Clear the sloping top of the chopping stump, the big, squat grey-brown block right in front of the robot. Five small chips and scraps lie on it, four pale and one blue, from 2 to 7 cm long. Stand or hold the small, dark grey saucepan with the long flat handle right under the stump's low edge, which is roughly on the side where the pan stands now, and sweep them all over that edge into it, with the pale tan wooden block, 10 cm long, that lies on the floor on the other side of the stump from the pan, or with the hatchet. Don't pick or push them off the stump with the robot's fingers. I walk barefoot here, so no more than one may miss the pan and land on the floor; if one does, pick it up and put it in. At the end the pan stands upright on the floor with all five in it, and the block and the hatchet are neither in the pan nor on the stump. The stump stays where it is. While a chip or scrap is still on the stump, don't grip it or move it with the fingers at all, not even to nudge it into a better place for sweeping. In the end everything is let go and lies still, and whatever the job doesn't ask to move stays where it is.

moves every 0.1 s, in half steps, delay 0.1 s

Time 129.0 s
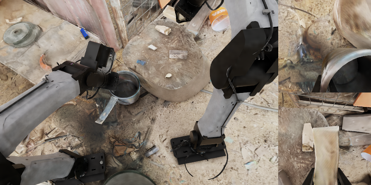C567 R532602365485594532563484576037 L465640323512590541597499474012

R505528527 L511504496495506493490
R505520522 L511504496495506491490
R504514520 L511502496495506491490
R504514520 L512502494495506491490
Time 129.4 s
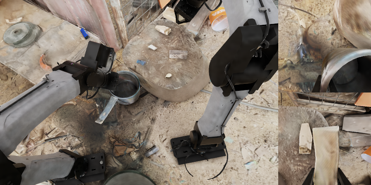C567 R532604366485594531562485577037 L465640323512590541596499474012

R504514520 L512502494495504493490
R503514517 L512502494496504494490
R501510512 L510500494495504496490
R500506504 L509500495497504496490
